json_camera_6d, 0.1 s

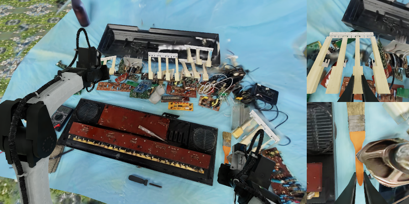R 281 262 618, 11 13 99, 96 24 -14, 16. L -246 -141 788, 2 -22 97, 99 -15 -5, 14. Camera 682, 0 -49 -87
{"right": {"position": [0.281, 0.262, 0.618], "rotation": [0.256, -0.962, 0.094, 0.960, 0.241, -0.143], "gripper": 0.016}, "left": {"position": [-0.246, -0.141, 0.788], "rotation": [-0.159, -0.963, -0.218, 0.987, -0.151, -0.052], "gripper": 0.014}}

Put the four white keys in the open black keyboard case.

{"right": {"position": [0.257, 0.259, 0.602], "rotation": [0.255, -0.961, 0.110, 0.962, 0.240, -0.134], "gripper": 0.000}, "left": {"position": [-0.236, -0.140, 0.740], "rotation": [-0.051, -0.966, -0.254, 0.995, -0.027, -0.099], "gripper": 0.000}}
